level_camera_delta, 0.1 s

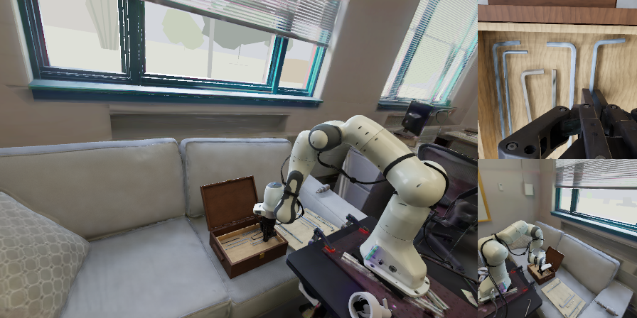R 293 908 940, 8 100 -4, 49 -7 -87, 4. Camera 991, 7 43 90, 99 -16 0

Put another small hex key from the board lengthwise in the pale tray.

R498500498499500500497
